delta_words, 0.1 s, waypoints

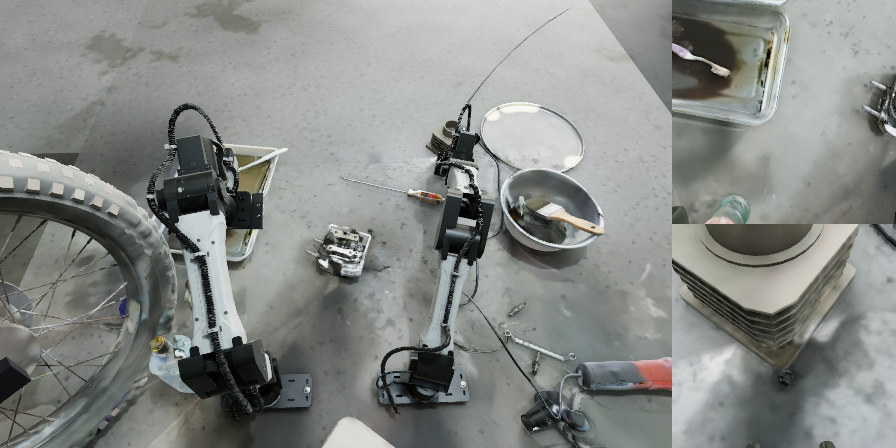R 347 918 831, 17 68 71, 97 0 -24, 27. L -210 653 460, -1 88 48, 100 0 0, 94. Camera 968, 0 83 56, 100 1 0

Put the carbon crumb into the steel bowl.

R right 8 down 39 away 31 tipaway 0 close 1 L right 0
